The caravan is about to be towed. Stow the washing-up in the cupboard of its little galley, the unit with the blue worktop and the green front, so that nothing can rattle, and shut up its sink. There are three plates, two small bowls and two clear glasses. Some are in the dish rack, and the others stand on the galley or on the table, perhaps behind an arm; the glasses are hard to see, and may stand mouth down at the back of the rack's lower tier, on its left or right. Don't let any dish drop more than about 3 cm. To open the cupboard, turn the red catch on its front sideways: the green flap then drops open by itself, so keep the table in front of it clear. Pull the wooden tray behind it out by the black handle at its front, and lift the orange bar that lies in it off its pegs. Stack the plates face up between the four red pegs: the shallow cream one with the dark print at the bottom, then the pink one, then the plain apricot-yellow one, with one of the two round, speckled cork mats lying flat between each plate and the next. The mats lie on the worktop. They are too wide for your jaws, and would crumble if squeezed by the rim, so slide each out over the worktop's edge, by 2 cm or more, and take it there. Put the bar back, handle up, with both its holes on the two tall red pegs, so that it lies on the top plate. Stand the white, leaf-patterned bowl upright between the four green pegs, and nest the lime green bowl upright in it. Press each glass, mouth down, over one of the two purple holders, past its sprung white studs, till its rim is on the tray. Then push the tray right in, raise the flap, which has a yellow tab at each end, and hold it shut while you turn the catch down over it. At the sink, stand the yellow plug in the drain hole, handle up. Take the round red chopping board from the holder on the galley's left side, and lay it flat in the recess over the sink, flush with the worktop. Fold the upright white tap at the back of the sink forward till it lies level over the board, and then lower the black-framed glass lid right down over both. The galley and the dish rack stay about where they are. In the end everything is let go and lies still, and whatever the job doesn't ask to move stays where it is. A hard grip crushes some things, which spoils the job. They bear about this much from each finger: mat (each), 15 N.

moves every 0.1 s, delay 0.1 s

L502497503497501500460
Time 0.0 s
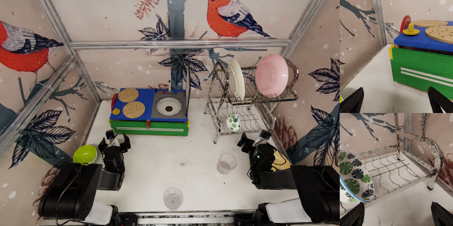C550 R606675352532525591594507465090 L425671351465516592594507534091

L504494505495502500460
L505489508494503500461
L507487510493504499480
L508491510490505500490
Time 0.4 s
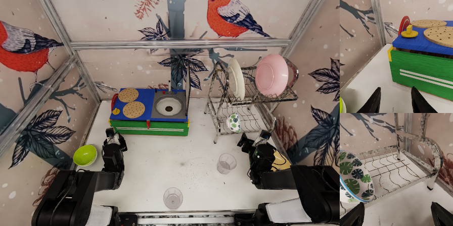C550 R606675352532525591594507465090 L426668352466519592594508533037

L508495509487505500500
L508494509486505499500
L507493509486505499500
L507490508486505499500
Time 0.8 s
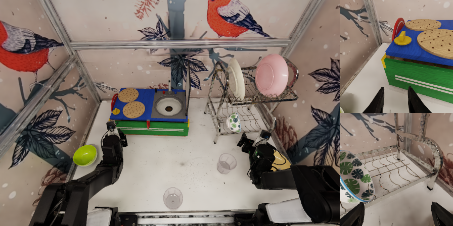C550 R606675352532525591594507465090 L428664356470527592596510528032

L507489508486506499500
L506486507486506499500
L505483507486505498500
L503481507486505498500
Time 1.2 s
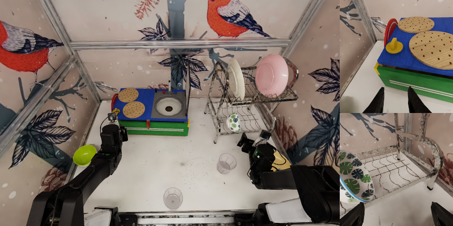C550 R606675352532525591594507465090 L430659360476538589597511521032

L503479508486505498500
L502479508485505497500
L501481509484506497500
L500484510482506496500
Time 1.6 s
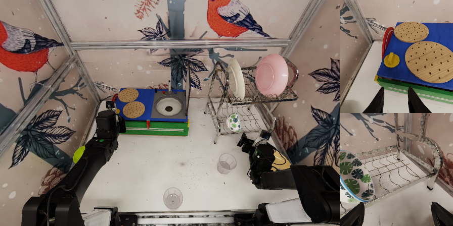C550 R606675352532525591594507465090 L431649365481547586598510516032

L499486510482506496500
L499488513481507495500
L498489514481508495500
L496495518480508494500
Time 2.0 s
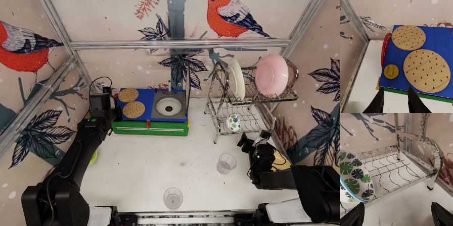C550 R606675352532525591594507465090 L430640371487559580599507511032

L495501518481509494500
L497506512484508495500
L498514506485508497500
L500516503487508498500
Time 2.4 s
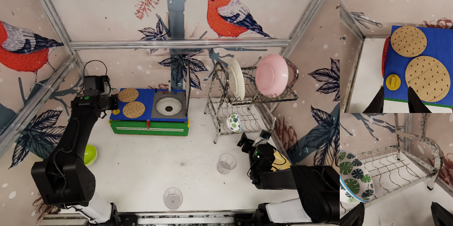C550 R606675352532525591594507465090 L427639380495571570600502504032

L499514505490507499500
L498512505492506499500
L498509504494505499500
L498506504495505499500
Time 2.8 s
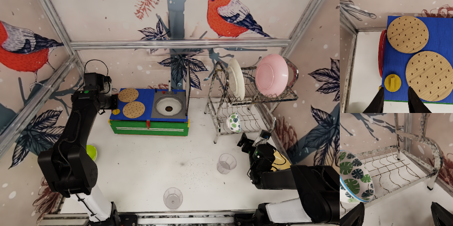C550 R606675352532525591594507465090 L426643382500577564600501500032

L498505505496505500500
L498505506496505500500
L497506505496504500500
L498504503496503500500
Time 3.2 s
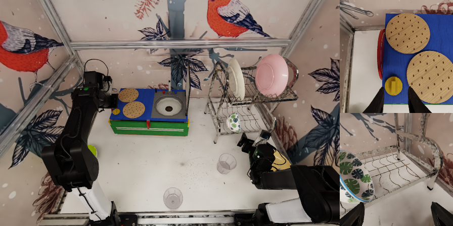C550 R606675352532525591594507465090 L426644384502579561600500497032

L499503500497503500500
L500501499
L500500499
hold
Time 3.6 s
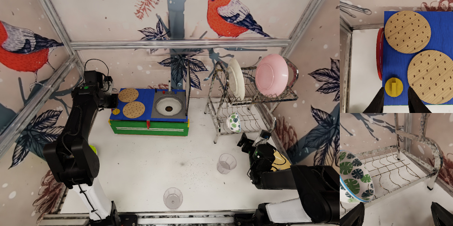C550 R606675352532525591594507465090 L425645384503580560600500495032

hold
hold
hold
hold
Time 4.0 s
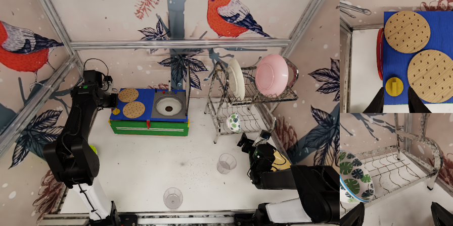C550 R606675352532525591594507465090 L425645384504581559600500494032

hold
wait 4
L497505500501498500500
L495511499502497501500
L496517499
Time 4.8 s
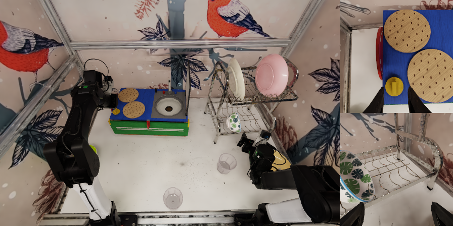C550 R606675352532525591594507465090 L425646384504581559600500493032

L497517498
L497507501504498501500
L497501503506498501500
L497499502505498501500
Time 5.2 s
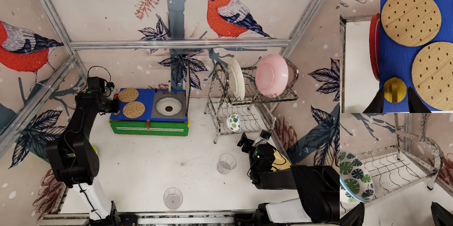C550 R606675352532525591594507465090 L425655384504583556600499494032

L498496500505498501500
L498495500505498501500
L498497499504498501500
L499498498504498501500
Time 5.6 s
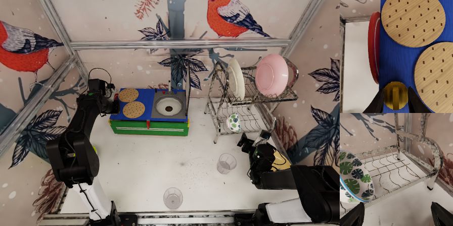C550 R606675352532525591594507465090 L424657384504582557600499494032

L498498498504498501500
L498496498504498501500
L499496497503498501500
L499496496
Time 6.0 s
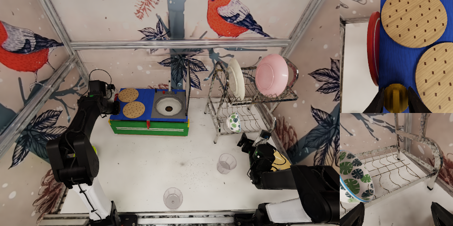C550 R606675352532525591594507465090 L424658385504581559600500494032

L499496495
L499496495
L499496495
L499496495
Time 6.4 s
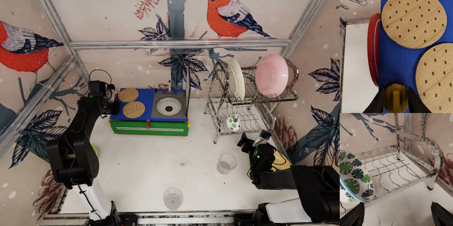C550 R606675352532525591594507465090 L424658385504580559600500494032

L499496498
L499496500
L499497501
L500498501
